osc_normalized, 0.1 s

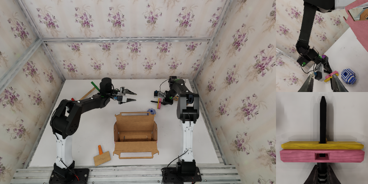R 481 -273 14, 6 27 -96, 98 -20 1, 15. L 380 -48 220, -15 -99 -5, -67 14 -73, 32. Camera -141 -57 885, 65 -1 -76, -1 -100 1

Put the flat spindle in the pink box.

[-0.010, 0.004, 0.103, -0.002, -0.004, 0.002, 1.00, 0.000, 0.000, 0.000, 0.000, 0.000, 0.000, 0.28]
